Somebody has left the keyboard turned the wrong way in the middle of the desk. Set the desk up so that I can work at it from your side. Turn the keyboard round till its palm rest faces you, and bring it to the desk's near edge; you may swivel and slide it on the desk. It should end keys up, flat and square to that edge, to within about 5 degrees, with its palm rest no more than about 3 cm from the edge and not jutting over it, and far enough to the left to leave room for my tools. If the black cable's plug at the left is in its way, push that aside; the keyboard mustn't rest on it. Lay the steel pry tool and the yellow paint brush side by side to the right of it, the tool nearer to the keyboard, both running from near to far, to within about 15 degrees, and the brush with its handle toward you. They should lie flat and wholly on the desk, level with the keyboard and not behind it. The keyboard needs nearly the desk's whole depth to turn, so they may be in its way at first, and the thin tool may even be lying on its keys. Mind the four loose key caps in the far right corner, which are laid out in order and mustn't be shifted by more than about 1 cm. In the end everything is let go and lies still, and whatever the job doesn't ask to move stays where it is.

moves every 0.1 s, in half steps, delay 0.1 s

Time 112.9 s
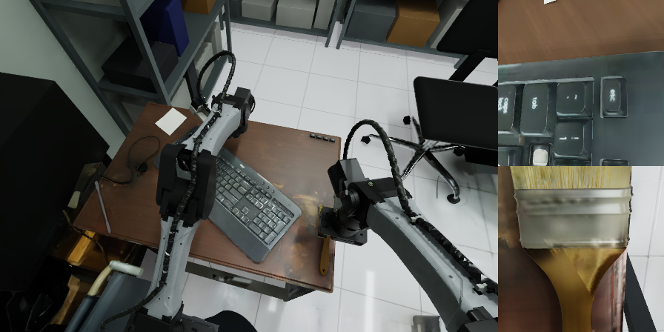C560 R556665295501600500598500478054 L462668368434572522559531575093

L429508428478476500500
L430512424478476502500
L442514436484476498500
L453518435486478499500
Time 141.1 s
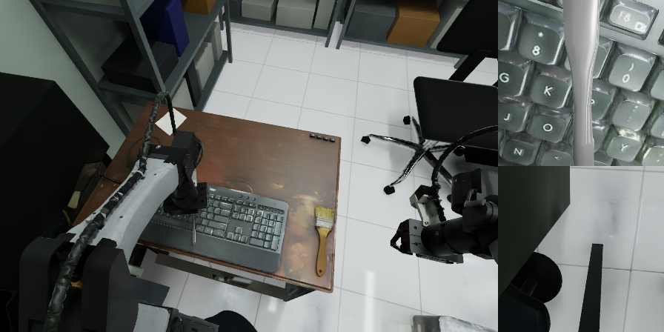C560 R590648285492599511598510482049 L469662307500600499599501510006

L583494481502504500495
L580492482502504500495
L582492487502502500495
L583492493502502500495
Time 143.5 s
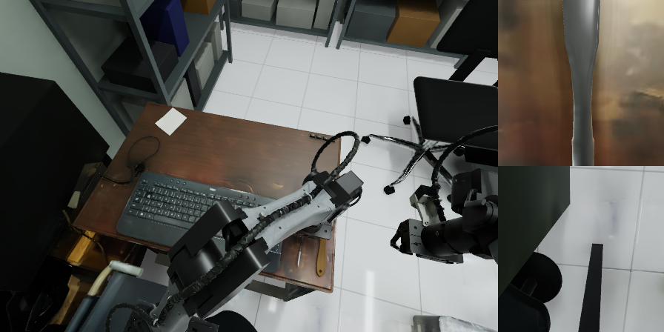C560 R590648285492599511598510482049 L539673297500600500598500478006

L496522502
L496514500500498502514
L494512499500498502513
L492512497498498504511
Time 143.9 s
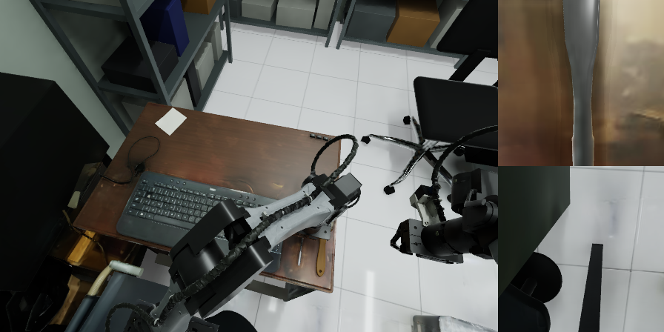C560 R590648285492599511598510482049 L540674297501600500598499478018

L492510497
L494508497
L494504497
L496474498
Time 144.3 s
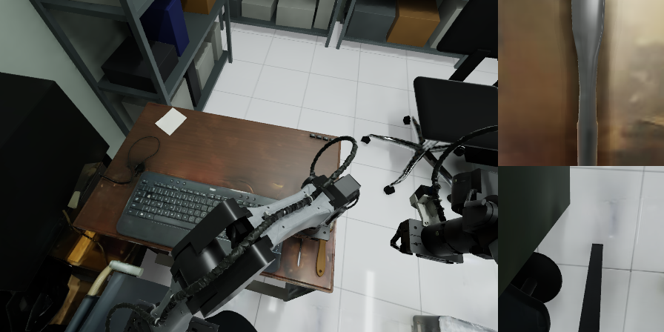C560 R590648285492599511598510482049 L539675297500600500598500479018

L496444498
L494406499
L496374504
L470362503507506495507
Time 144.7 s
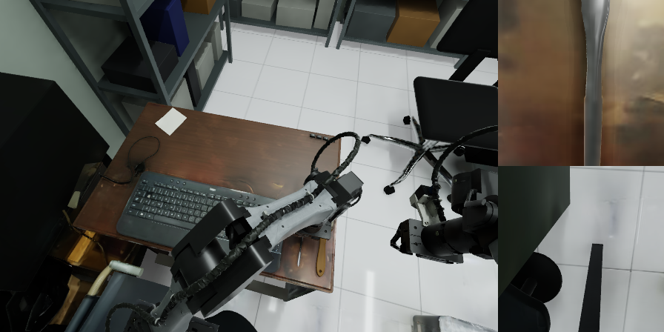C560 R590648285492599511598510482049 L539669297498600498598501479018

L439360502509510495507
L409370504509514495511
L394386509511518495508
L387404508510520499513
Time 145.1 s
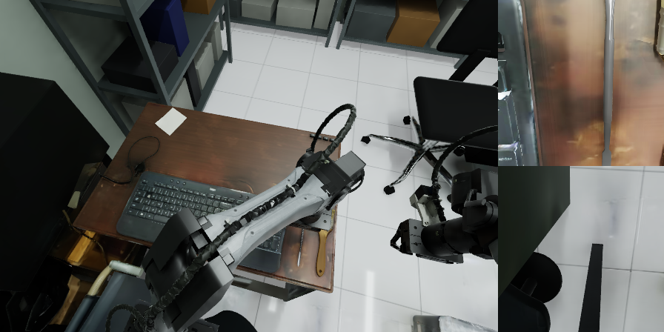C560 R590648285492599511598510482049 L533652298503600502597498476030

L389412506512524499509
L423436504510520501505
L454458501508516501500
L480480498504512502500
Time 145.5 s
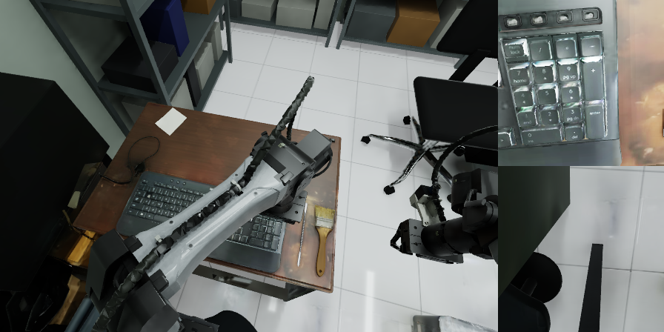C560 R590648285492599511598510482049 L518640299504600506595497469040

L490488499504508500500
L490488499504506500500
L492488501
L494486501
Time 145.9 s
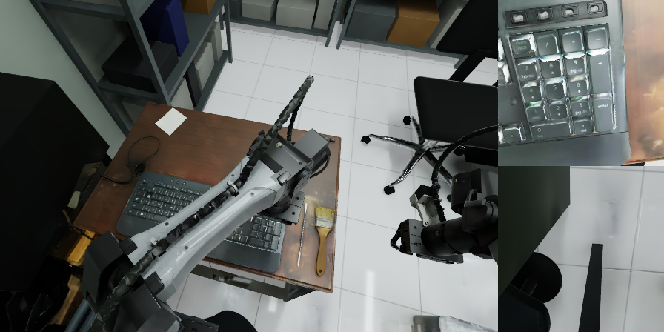C560 R590648285492599511598510482049 L517641299503600505594498466040

L494486501
L496488502
L498492502
hold
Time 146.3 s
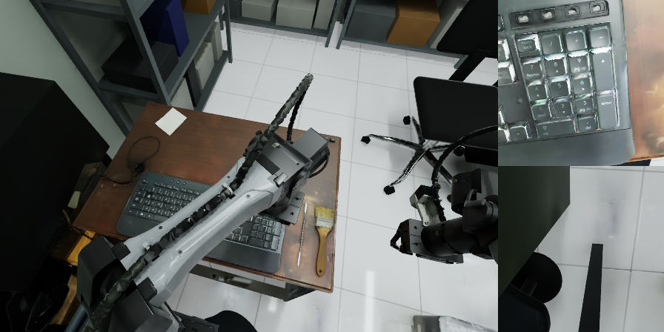C560 R590648285492599511598510482049 L517639299504600507594499465040

hold
hold
hold
hold
